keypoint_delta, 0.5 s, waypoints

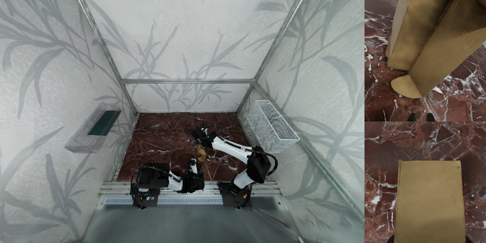R 152 738 433, 11 80 59, 98 0 -19, 51. L 122 810 256, 45 32 83, 83 -48 -27, 10. Camera 878, 0 77 64, 100 1 0

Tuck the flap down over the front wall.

R500500500504500499496500501 L575499502470506514485496505
